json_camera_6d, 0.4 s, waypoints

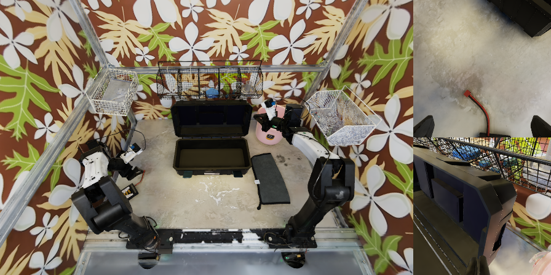R 253 -104 861, -65 -33 68, 72 -55 43, 0. L -347 138 828, 38 19 90, 70 58 -42, 92. Camera 874, -2 -62 -78
{"right": {"position": [0.253, -0.104, 0.861], "rotation": [-0.230, -0.771, -0.595, 0.721, -0.545, 0.428], "gripper": 0.000}, "left": {"position": [-0.347, 0.138, 0.828], "rotation": [0.604, -0.791, -0.092, 0.698, 0.581, -0.418], "gripper": 0.092}}

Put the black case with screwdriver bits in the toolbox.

{"right": {"position": [0.253, -0.104, 0.862], "rotation": [-0.230, -0.771, -0.594, 0.721, -0.545, 0.428], "gripper": 0.000}, "left": {"position": [-0.409, 0.250, 0.831], "rotation": [0.721, -0.674, 0.160, 0.653, 0.582, -0.486], "gripper": 0.092}}
